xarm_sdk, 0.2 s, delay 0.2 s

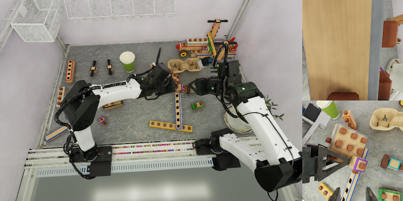R 237 -195 223, 58 47 -67, 35 -88 -32, 33. L 282 -112 134, 37 -62 -69, -16 -78 61, 43. Camera -163 7 844, 47 -1 -88, -6 -100 -2
right.set_servo_cartesian([236.9, -195.0, 223.2, -154.5, -42.2, 3.7])
right.set_gripper_position(307)
left.set_servo_cartesian([282.2, -112.2, 134.5, 138.7, -22.6, 7.2])
left.set_gripper_position(397)

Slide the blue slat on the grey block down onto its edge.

right.set_servo_cartesian([236.6, -194.3, 224.0, -154.2, -42.2, 3.7])
right.set_gripper_position(306)
left.set_servo_cartesian([292.2, -101.9, 161.7, 122.6, -15.1, 24.7])
left.set_gripper_position(0)
